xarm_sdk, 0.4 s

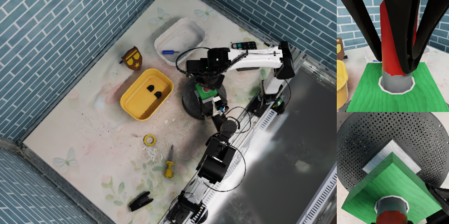R 226 -116 187, -1 2 -100, -96 -29 0, 25. L 200 -102 137, 87 -50 1, -50 -87 1, 72. Camera 72 344 1417, 17 -21 -96, -79 -62 0
right.set_servo_cartesian([226.3, -116.3, 187.3, 179.8, 1.1, -73.1])
right.set_gripper_position(231)
left.set_servo_cartesian([200.4, -102.0, 136.9, 63.6, -89.2, 86.6])
left.set_gripper_position(652)

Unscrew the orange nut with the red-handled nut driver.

right.set_servo_cartesian([226.6, -119.7, 191.5, 179.6, 0.3, -73.3])
right.set_gripper_position(0)
left.set_servo_cartesian([200.3, -102.0, 137.0, 63.5, -89.2, 86.7])
left.set_gripper_position(281)
